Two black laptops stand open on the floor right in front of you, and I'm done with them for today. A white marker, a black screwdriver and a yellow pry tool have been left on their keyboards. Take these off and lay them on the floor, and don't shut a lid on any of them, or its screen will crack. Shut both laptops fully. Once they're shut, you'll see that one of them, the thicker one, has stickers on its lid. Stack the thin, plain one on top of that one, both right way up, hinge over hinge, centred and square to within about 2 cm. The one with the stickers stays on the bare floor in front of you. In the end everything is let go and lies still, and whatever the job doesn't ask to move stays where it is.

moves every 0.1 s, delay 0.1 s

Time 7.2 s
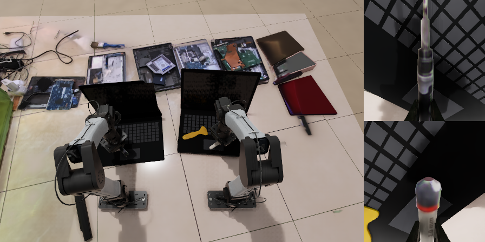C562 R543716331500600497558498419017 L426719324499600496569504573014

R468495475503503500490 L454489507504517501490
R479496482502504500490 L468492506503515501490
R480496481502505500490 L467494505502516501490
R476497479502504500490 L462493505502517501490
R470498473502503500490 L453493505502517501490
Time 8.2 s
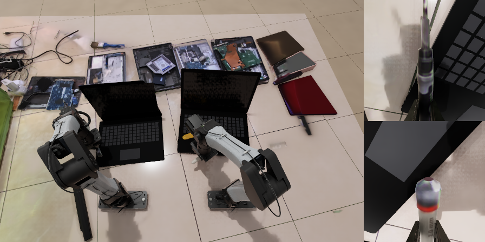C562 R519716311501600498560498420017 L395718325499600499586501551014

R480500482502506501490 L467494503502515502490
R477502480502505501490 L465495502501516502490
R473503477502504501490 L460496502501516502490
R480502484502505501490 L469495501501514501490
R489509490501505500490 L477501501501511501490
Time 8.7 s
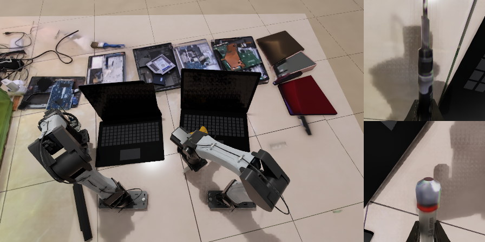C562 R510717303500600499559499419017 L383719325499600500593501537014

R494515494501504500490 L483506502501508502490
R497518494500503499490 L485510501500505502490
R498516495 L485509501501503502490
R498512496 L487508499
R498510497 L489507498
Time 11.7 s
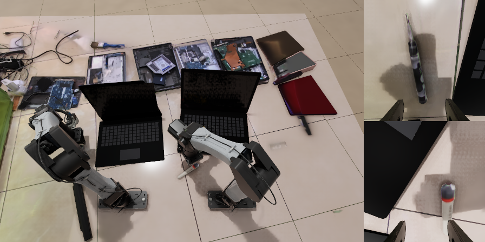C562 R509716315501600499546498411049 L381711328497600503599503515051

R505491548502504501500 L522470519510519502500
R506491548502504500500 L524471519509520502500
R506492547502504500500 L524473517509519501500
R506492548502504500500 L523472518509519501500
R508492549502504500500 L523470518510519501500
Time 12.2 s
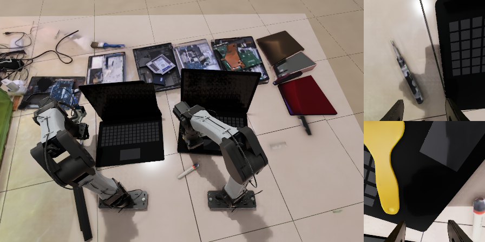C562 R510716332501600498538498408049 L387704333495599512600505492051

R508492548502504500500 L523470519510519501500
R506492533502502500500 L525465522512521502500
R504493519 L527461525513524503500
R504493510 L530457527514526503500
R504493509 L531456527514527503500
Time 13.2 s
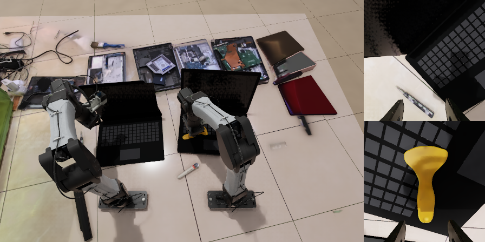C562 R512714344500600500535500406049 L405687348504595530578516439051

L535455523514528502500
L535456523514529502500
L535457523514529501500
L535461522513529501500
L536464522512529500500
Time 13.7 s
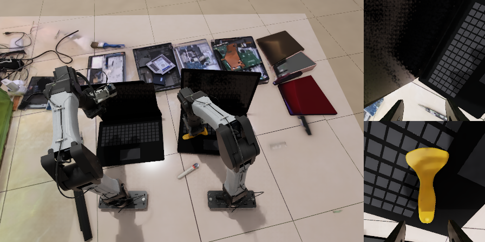C562 R512714344501600500535500406049 L416674357512591541552529420051

L528475515509521499500
L526476513508519499500
L525475512508518499500
L526474514508519499500
L521479510507514499500
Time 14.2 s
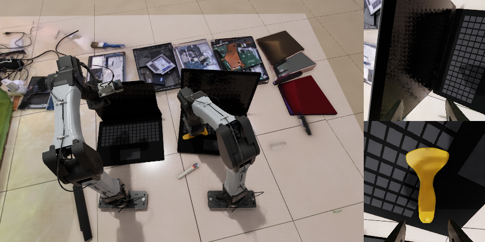C562 R512714344501600500535500406049 L423667363520588544531537412051

L520482508506512498500
L519482507505511498500
L519481507505511498500
L518482506505511498500
L518483505505510498500
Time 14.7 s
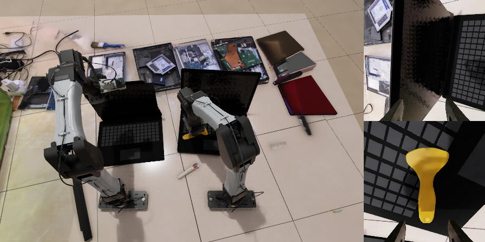C562 R512714344501600500535500406049 L426664365523587544521540411051

L518484505505509498500
L518484505504509497500
L516485504504508497500
L514487503504506497500
L513488501503505497500
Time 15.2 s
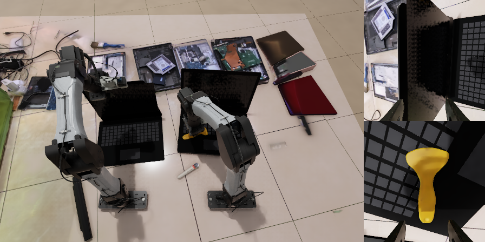C562 R512714344501600500535500406049 L428662367526586544514542410051

L512488501503504497500
L512489501503503497500
L512489500502503497500
L510491500502502497500
L505493500
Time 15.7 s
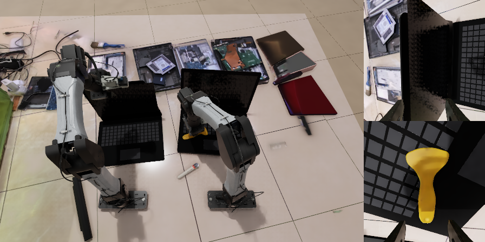C562 R512714344501600500535500406049 L430660367529584545512544411051

L502497500
L501498500
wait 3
R500503500
R500506500
R501509499
R502511498
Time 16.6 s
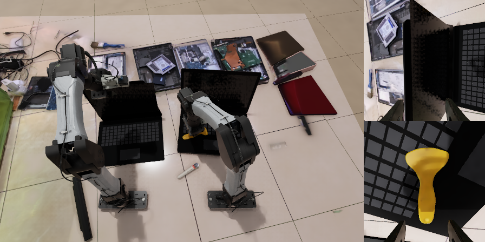C562 R512714344501600500535500406049 L431660367530584545512544411051

R502513497
R504516494
R504517492
R505517492
R504517492
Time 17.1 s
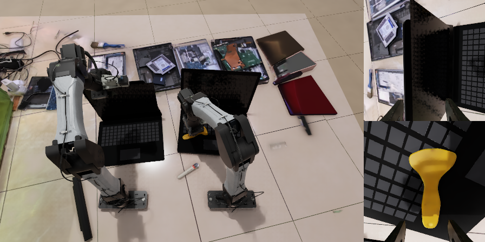C562 R512717345500600501535501406049 L431660367530584545512544411051

R505517492
R505517492
R505517492
R504515492
R504516492
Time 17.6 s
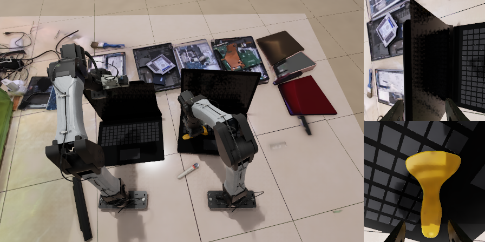C562 R512721345500600501534501406049 L431660367530584545512544411051

R504516492
R504517492
R504517491
R504514492
R504511492
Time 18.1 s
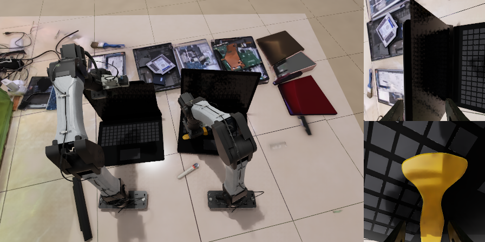C562 R512724345500600501534501406049 L431660367530584545512544411051

R504509492
R504509492
R504508492
R500500500500500500500
hold
R500499500
R500498500
R499497500
R499496501
R499496501
R499496501501500500460
R499496501501500500460
R499496501501500500478
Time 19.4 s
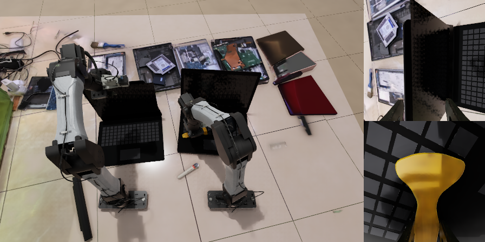C562 R512724345500600501534501406027 L431660367530584546512544411051

R499497501501500501481
R498497502501500501481
R498497502501500501481
R498497502
R498497502
R499497501
R499498501
R499486499
R499475498
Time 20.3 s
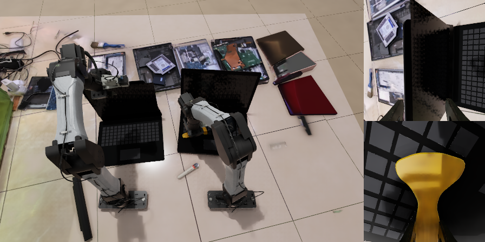C562 R512724345501600500534500406027 L431660367530584546512544411051

R499468486502496501490
R497467474503493502490
R499480462502490501490
R500497451499487499490
R502509448497487498490
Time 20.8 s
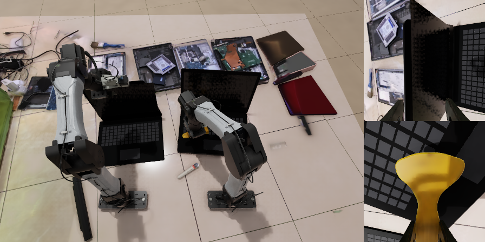C562 R512712336498600504540504408027 L431660367530584546512544411051

R503511449497486498490
R502508450498486499490
R501507452499486499490
R501508452499487499490
R503509452499487499490
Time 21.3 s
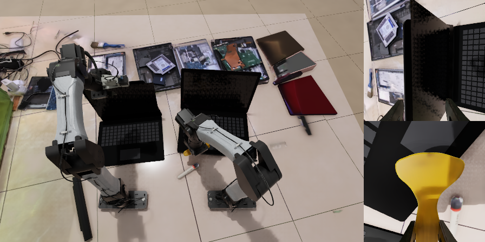C562 R513713317499600502554502416027 L431660367530584546512544411051

R504509453499488499490
R504509453499489499490
R504510452499490498490
R506511453498490497490
R507513453498490497490
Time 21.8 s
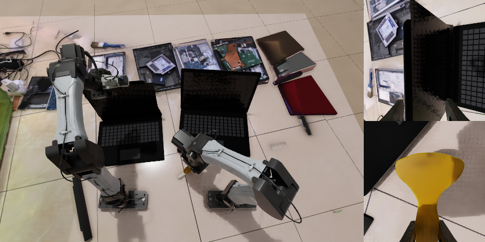C562 R511713299496600504568505427027 L431660367530584546512544411051

R509515455498490497490
R509515459498491496490
R509521472499495496490
R510525482499499496490
R510526488499501496490
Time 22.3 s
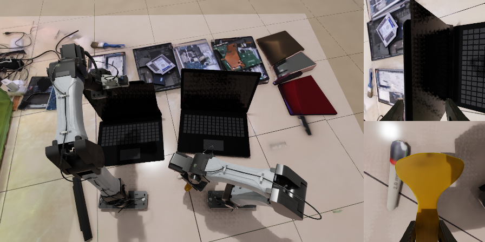C562 R512718285496600502577504436027 L431660367530584546512544411051

R509523491499500496490
R509521492499500496490
R510520492499499495490
R511519492499499495490
R511519492499499495490
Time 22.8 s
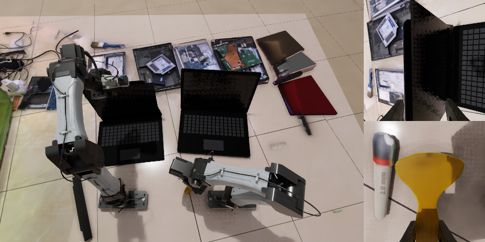C562 R512722284496600502576505435027 L431660367530584546512544411051

R511519493499499495490
R510517493499499495490
R511514494499499495490
R511512495499499495490
R510511495499499496490
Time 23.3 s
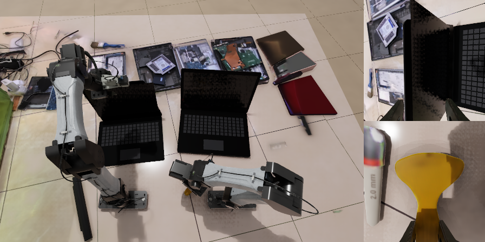C562 R512725283496600502576504435027 L431659367530584546512544411051

R510510495499499496490
R510510495499499496490
R508508496500499496490
R504504498
R502502500
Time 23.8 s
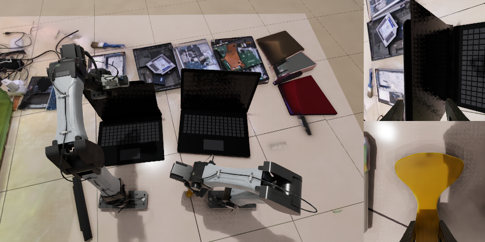C562 R514727282500600502577501436027 L431659367530584546512544411051

hold
hold
hold
hold
R500489500499500500540 L500500500500500500535
R500479500499500500540 L500500500500500500535
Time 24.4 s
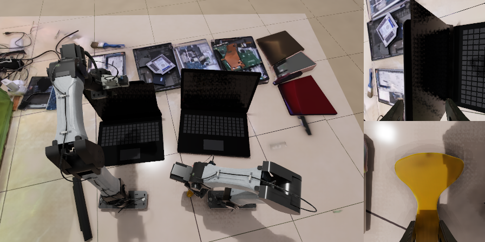C562 R515727282501600502577500436038 L431659367530584546512544411070

R498465506500500502540 L500500500500500500516
R491454514502501506521
R490459515502500507513
R495466524505503506500
R502470532508507505500
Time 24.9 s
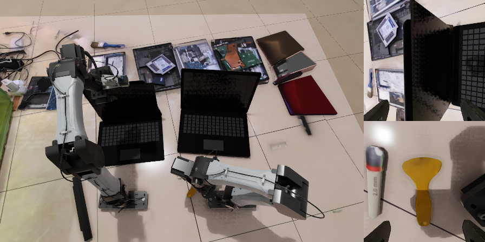C562 R517716284502600502574499433084 L431659367530584546512544411086

R504472535509508505500
R506471538510508504500
R508471539510507503500
R510470542511507503500
R507475532509504503500
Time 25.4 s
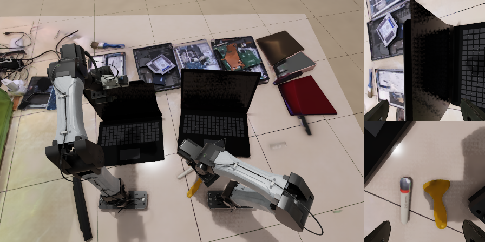C562 R521708298501599511562509422084 L431659367530584546512544411086

R508474532509504502500
R509473534508505502500
R511469541510507503500
R509476531508504501500
R510476531507504501500
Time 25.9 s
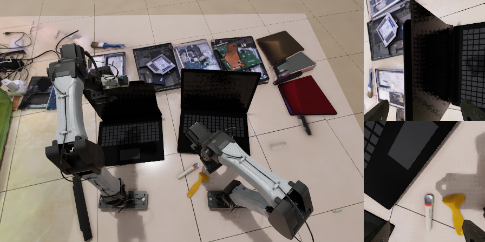C562 R525700311500598521553518417084 L431659367530584546512544411086

R511474534508506501500
R513470540509508501500
R509475531508505501500
R510475533508505501500
R511474536509506501500
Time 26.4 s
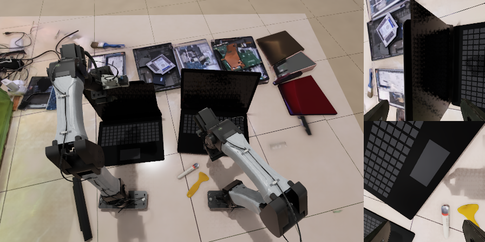C562 R529694322502596527543523413084 L431659367530584546512544411086

R513470543511508501500
R510475533509505501500
R511474533509506501500
R513472535509507501500
R515468542510509501500
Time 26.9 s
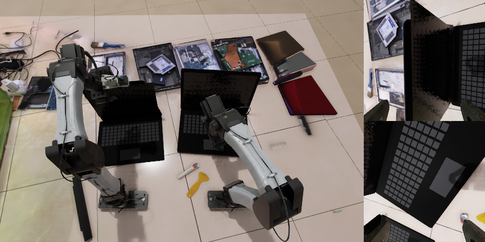C562 R533687335505594535533532411084 L431659367530584546512544411086

R512474532509506500500
R512474533509506500500
R514472535509508501500
R517468542510510501500
R514474532509508501500
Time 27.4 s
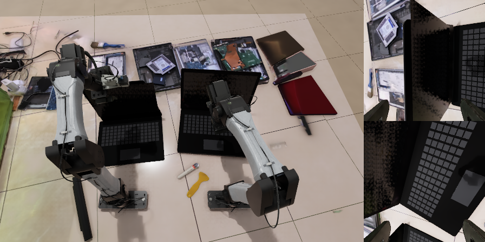C562 R538680348508590542523539411084 L431659367530584546512544411086

R514474532509508501500
R516472534509510501500
R518468541511512501500
R515474531509510501500
R515474531509510501500
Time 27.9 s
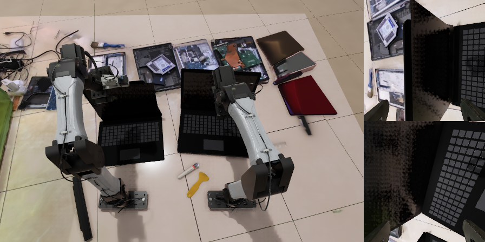C562 R542673361512587549513547413084 L431659367530584546512544411086

R517471534510511501500
R520468540511512501500
R517474530509510501500
R517475531509510501500
R517475535509511501500
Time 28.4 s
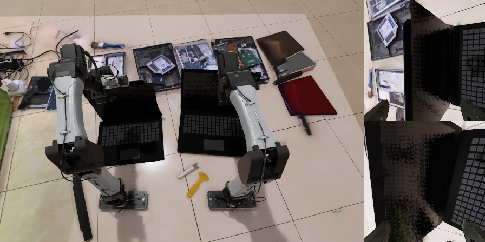C562 R546666373517582554502555416084 L431659367530584546512544411086

R516477533509511501500
R515483535506508501500
R514486539504505501500
R514489538503503500500
R512503534
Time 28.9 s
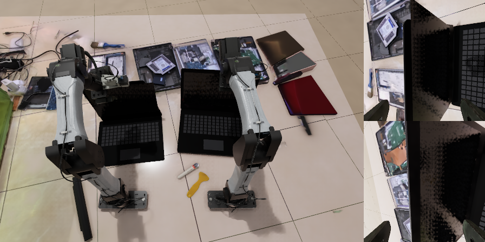C562 R550663389521579557494560420084 L431659367530584546512544411086

R509513531
R508509523
R507517514
R507522507
R507521500
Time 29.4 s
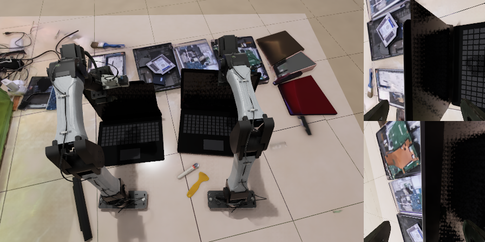C562 R550673399522578559493561421084 L431659367530584546512544411086

R506514481 L499501508
R504501471503499500500 L499502516
R503498464 L498504521
R501490462504499500500 L498514525497500500500
R501492454 L497519528496500499500
